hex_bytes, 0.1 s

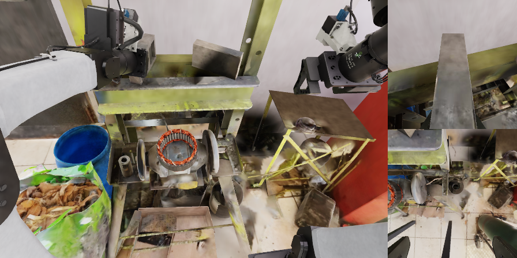R 283 267 363, -7 89 45, 99 1 13, 92. L -133 331 539, 15 47 87, 98 1 -17, 33. Camera 1374, 5 75 66, 100 -7 0

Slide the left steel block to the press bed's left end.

8008008008008008000007FC7AC7F68697F97CBC2C
